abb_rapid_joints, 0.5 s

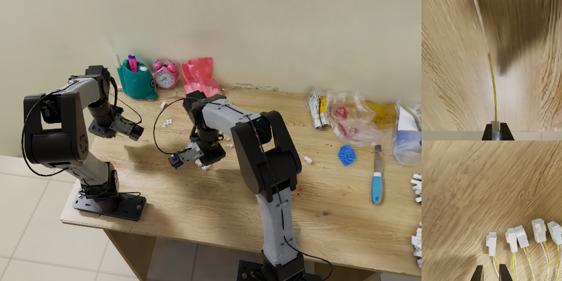R joints 39 116 83 -54 -1 -91, 231 59 47, 2 6 -100, 58 81 6, 16. L joints 16 73 40 -48 0 114, 190 364 61, 14 8 -99, -98 -10 -15, 9. Camera -244 -178 874, 53 25 -81, 43 -90 0
T_ROB_R: MoveAbsJ [38.6,115.7,83.4,-54.5,-1.1,-91.3], vmax, fine, tool0;
T_ROB_R: g_MoveTo 15.9;
T_ROB_L: MoveAbsJ [16.1,73.3,40.1,-47.7,0.0,114.2], vmax, fine, tool0;
T_ROB_L: g_MoveTo 9.0;

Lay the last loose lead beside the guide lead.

T_ROB_R: MoveAbsJ [18.1,107.3,78.1,-56.7,-0.4,-74.7], vmax, fine, tool0;
T_ROB_R: g_MoveTo 34.1;
T_ROB_L: MoveAbsJ [16.1,73.3,40.1,-47.9,-0.1,114.2], vmax, fine, tool0;
T_ROB_L: g_MoveTo 3.0;
